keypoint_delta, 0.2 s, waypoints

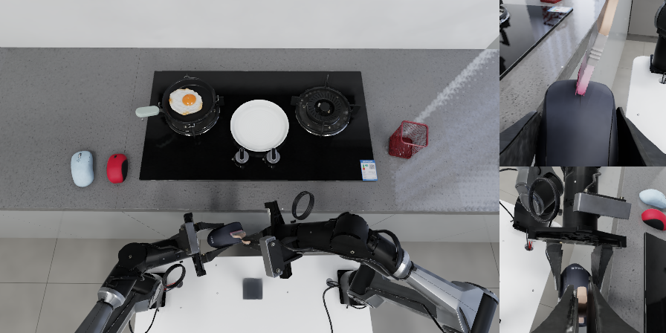R -4 680 91, -81 58 4, -20 -34 92, 5. L -77 813 118, 89 35 29, 27 11 -96, 52. Camera 893, -1 93 36, 100 1 0

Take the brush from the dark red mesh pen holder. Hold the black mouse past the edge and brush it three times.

R507505483501502495502506486 L500501500489494539511503461
